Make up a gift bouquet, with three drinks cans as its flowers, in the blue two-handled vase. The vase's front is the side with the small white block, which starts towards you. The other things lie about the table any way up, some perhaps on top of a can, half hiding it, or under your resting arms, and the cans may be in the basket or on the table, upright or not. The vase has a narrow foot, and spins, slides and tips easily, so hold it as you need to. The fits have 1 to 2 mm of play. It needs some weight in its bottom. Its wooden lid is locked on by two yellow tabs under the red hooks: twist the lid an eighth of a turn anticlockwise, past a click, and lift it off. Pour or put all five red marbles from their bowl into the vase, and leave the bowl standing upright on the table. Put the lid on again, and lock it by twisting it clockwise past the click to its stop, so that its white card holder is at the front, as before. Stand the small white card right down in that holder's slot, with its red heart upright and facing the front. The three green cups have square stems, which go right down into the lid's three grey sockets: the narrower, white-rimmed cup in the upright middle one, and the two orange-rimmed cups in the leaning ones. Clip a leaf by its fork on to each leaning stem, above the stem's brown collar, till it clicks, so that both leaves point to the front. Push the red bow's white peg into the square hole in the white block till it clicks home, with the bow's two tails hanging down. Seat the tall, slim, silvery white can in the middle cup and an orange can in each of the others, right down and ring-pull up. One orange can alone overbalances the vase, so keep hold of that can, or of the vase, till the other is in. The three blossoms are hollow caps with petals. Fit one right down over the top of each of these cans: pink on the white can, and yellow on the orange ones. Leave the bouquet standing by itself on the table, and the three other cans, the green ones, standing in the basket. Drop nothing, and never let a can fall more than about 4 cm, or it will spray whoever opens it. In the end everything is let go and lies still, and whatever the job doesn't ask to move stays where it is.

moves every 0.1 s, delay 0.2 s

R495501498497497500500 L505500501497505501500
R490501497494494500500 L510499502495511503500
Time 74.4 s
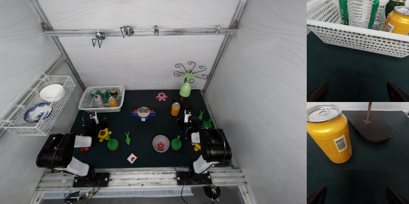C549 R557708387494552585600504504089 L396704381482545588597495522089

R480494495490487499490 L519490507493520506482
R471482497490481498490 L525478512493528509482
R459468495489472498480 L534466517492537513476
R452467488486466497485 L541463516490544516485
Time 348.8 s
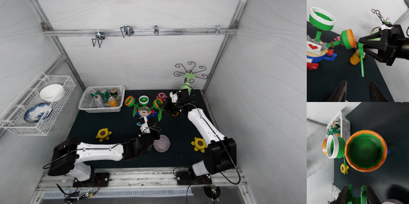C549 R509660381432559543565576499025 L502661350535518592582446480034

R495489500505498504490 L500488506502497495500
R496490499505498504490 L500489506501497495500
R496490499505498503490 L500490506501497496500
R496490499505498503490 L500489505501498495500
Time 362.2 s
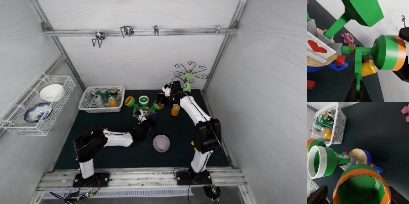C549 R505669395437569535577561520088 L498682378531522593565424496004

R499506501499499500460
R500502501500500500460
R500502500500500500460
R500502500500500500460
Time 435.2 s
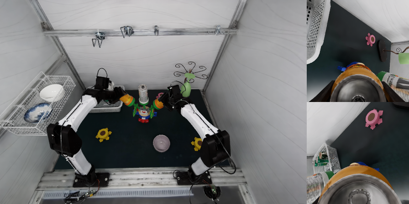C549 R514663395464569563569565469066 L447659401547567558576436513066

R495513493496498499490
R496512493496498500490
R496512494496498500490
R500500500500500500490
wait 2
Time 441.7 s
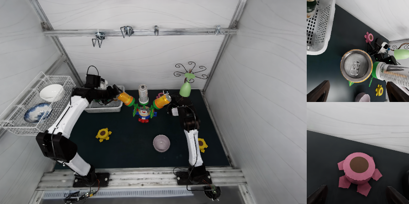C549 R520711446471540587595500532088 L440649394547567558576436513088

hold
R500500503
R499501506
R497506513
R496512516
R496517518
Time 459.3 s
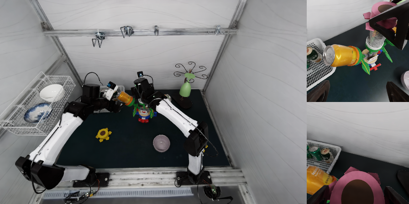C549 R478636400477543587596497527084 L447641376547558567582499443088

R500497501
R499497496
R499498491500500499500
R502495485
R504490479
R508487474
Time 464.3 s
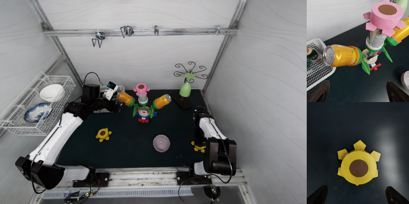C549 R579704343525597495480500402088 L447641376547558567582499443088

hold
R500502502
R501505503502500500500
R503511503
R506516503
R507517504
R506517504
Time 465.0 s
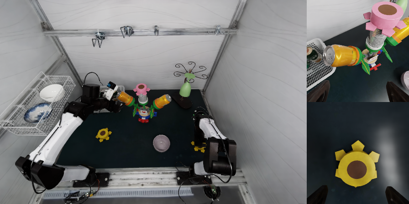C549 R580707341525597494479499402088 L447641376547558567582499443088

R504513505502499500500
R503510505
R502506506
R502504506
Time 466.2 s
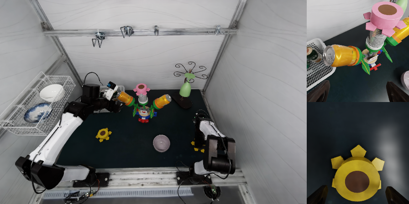C549 R582712342525597495479500402088 L447641376547558567582499443088

R502509502
R502508502
R502507502
R502508501
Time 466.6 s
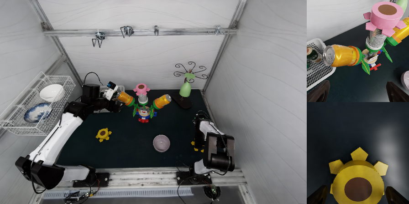C549 R583715342525597495480500402088 L447641376547558567582499443088

R501507501
R501506500
R501506499
R500504499
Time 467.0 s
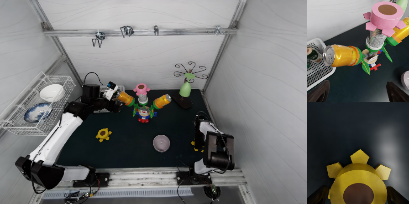C549 R583717342525597495480500402088 L447641376547558567582499443088

R500503500
R500501501
hold
hold
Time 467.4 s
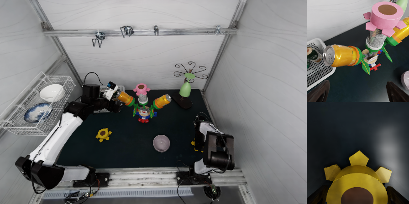C549 R583718342525597496480501402088 L447641376547558567582499443088

hold
R499500500499500501460
R499500500499500501460
R499500500499500501460
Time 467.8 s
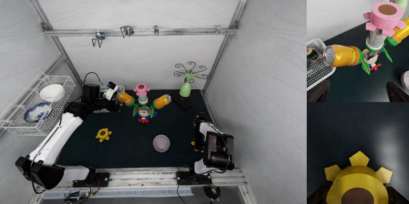C549 R583719341525597496480501402075 L447641376547558567582499443088

R499500500499500500460
R499500500499500500460
hold
hold
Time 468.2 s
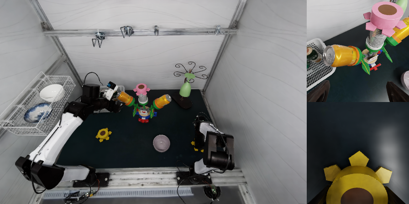C549 R583719341525597495480501402074 L447641376547558567582499443088

hold
hold
hold
R500493500
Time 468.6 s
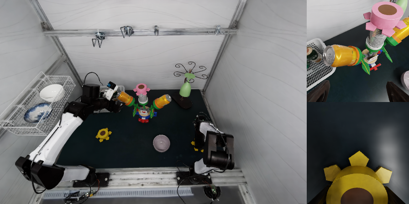C549 R583718341525597495480500402074 L447641376547558567582499443088

R501486501
R496479503500495501490
R491474506501490503490
R488467510501480503490
R485461514502473503490
R484459520502463504490
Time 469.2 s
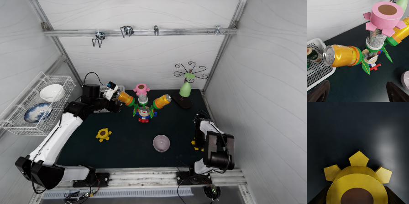C549 R582714342523597494486497401074 L447641376547558567582499443088

R484460522501456504490
R478455528502449507490
R471448533505444509490
R465439538509441511490
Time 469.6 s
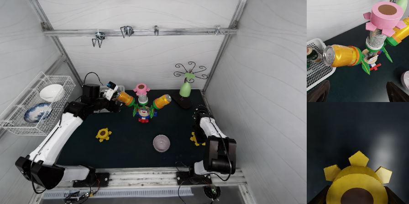C549 R578703350520598502523498403074 L447641376547558567582499443088

R461435538512440513490
R458433536514441514490
R455433534516441514490
R453435532518444515490
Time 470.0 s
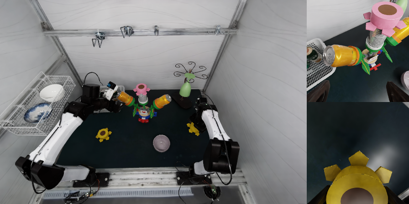C549 R568683363503598520570512429074 L447641376547558567582499443088

R452435530520446515490
R451436529523450517490
R450436528525452518490
R447441528525456519490
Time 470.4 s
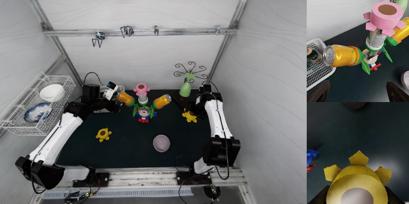C549 R556664375477592531591531474074 L447641376547558567582499443088

R446443529525459520490
R446453529523465521490
R445460529521469521490
R449473523516475518490
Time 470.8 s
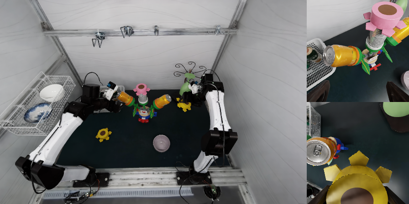C549 R544650386451580535587547515074 L447641376547558567582499443088

R453481521514481515490
R462488514512487512490
R470490511511491509490
R478492507509494507490
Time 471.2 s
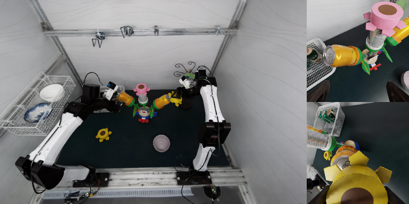C549 R531649391435571529576556533074 L447641376547558567582499443088

R483491504508496506490
R486488502507497506490
R489484501507497506490
R490482500507497505490
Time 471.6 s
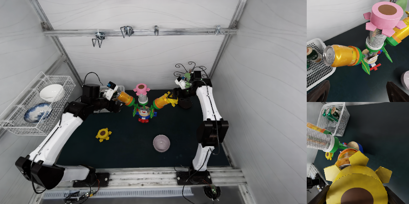C549 R528652393433569528574557536074 L447641376547558567582499443088

R490482499507497505490
R490482499507497505490
R490482499507497505490
R492483499506497505490
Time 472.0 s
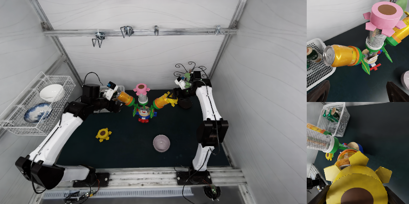C549 R527652393433569528574557537074 L447641376547558567582499443088

R495485498505498504490
R497489498504499502490
R499492498503500501490
R500497499
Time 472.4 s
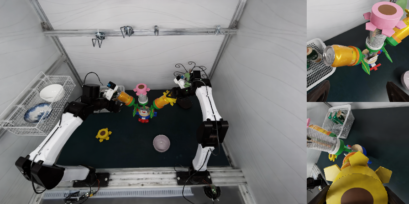C549 R525648393430565529570558541074 L447641376547558567582499443088

hold
R501504501
R501504501
R501504501
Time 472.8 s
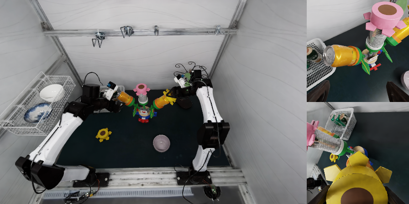C549 R525647392429564531570558542074 L447641376547558567582499443088

R501503501
R501502501
R501502501
R501502501
R501502501
R501502501
R501502501
R501502501
R501502501
R501502501
R500504502
R499506503
R499507503
R499507503
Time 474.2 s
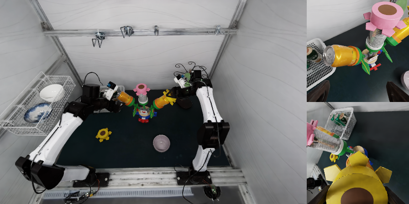C549 R525647392429564530570558542074 L447641376547558567582499443088

R498504503
R498502502
R498502502
R499502501
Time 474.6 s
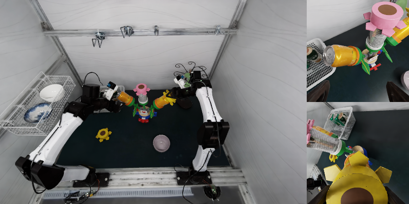C549 R525649393429564530570558541074 L447641376547558567582499443088

R499502501
R499502501
hold
hold
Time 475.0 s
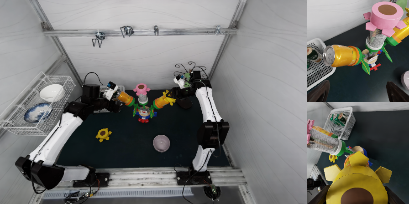C549 R525649393429564530570558542074 L447641376547558567582499443088

R499503501
R498504501
R496505501
R495505501
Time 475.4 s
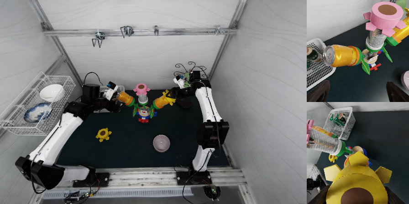C549 R524650393429564530570558542074 L447641376547558567582499443088

R495504501
R495504501
R495502501
R495502501
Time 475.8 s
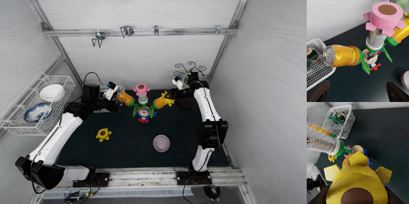C549 R522652394429564529570558541074 L447641376547558567582499443088

R497501500
R498499500
R499499499
R498500499
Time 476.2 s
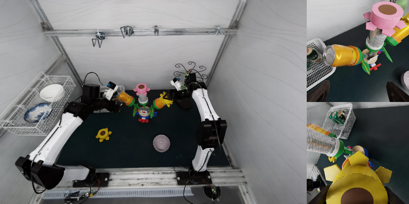C549 R520654394429564529569559541074 L447641376547558567582499443088

R500500500500500500490
hold
hold
hold
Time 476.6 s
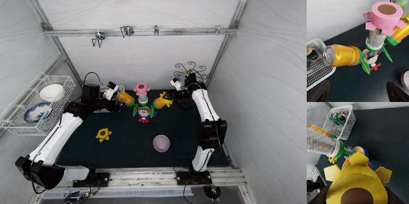C549 R520654394428563530569559541074 L447641376547558567582499443088

R500500500500500500515
R500500500500500500515
R500500500500500500514
hold
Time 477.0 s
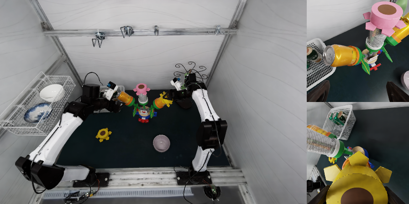C549 R520654394428563530569559541087 L447641376547558567582499443088

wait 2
R504495498501499500500 L497506500498495500500
R508490496501498501500 L495512501496491499500
R511487493 L489527499491483498500
R514485491 L485541497488477498500
R517487490499498501500 L479557494485469498500
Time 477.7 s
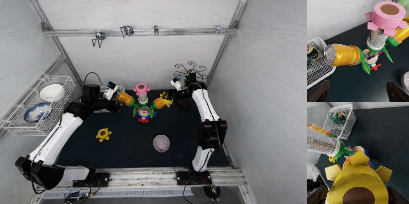C549 R521653394429564529569559542088 L446643375544559567585497447088

R518487489498498502500 L474564492484464497500
R517485489499498502500 L468568487486459498500
R515487489499498502500 L463567485489456499500
R511488491 L459563480494455501500
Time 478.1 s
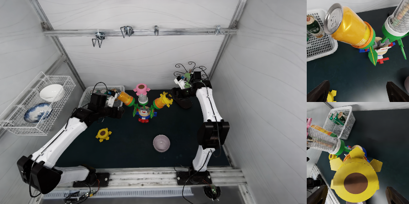C549 R527649392429564530570558541088 L441663370525572565596490475088

R508489493500498502500 L456560478497454502500
R505493495 L452555474502454503500
R502496495 L450552471505455505500
R501496496 L451545472508460506500
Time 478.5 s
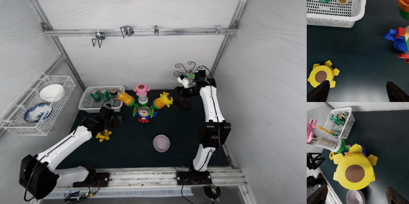C549 R531646391429564530570558541088 L431685361497579561599492515088

R500496497 L453540475510465507500
R498496497 L459532484510472507500
R497497496500500501500 L464527490509479506500
R497498497 L473519498507486505500
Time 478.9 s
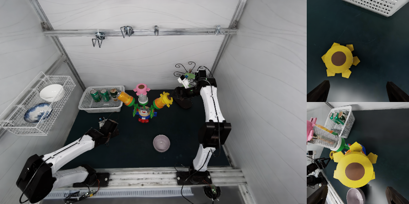C549 R531646391429564529570558541088 L419701351472576559589497546088

R498498497 L479516502504492505500
R499498497 L482512502502494505500
R499498497 L484511500500495505500
R499498497 L487509497499497506500
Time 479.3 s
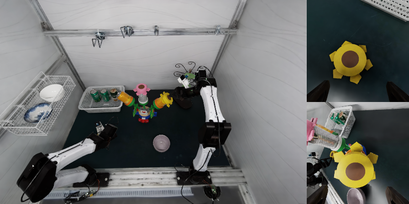C549 R531646391429564529570558541088 L414705351467573560584494554088

R499498497 L487508496498497506500
R499497498 L488507494497498506500
R499496498 L488507494497498507500
R499495498 L488508493497498507500
